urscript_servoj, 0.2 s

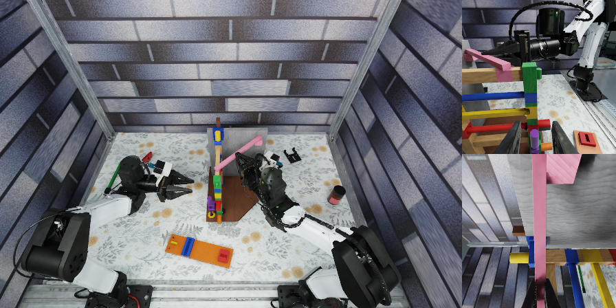R joints 33 78 40 39 3 89, 375 -79 266, 87 49 0, 0 0 -100, 9. L joints -11 88 41 42 84 8, 281 82 229, -8 -100 -1, -100 8 -3, 33. Camera -122 -53 875, 64 0 -77, 0 -100 0
servoj([0.5676, 1.3615, 0.6909, 0.6846, 0.0569, 1.5619]) # right
rq_move(230) # right
servoj([-0.1842, 1.5430, 0.7242, 0.7289, 1.4600, 0.1311]) # left
rq_move(165) # left

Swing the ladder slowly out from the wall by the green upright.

servoj([0.5703, 1.3572, 0.6915, 0.6632, 0.0616, 1.5681]) # right
rq_move(255) # right
servoj([-0.1914, 1.5399, 0.7136, 0.7674, 1.4098, 0.0746]) # left
rq_move(163) # left
